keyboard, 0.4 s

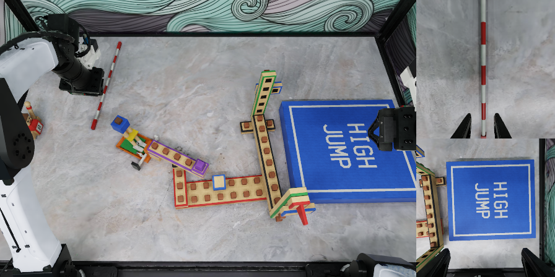R 337 462 247, 0 91 42, 100 0 -1, 82. L -316 660 484, 3 97 26, 99 0 -10, 27. Camera 717, 0 89 45, 100 0 0

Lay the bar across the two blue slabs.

L> f23 w6 x1
